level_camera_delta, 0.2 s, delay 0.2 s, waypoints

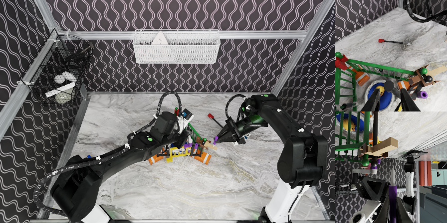R 192 680 409, -84 50 -22, 26 1 -97, 10. L 72 703 465, 62 55 56, 67 0 -74, 32. Camera 891, -1 78 63, 100 1 0

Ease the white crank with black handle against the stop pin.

R500500500500500500490 L510500510502499498500
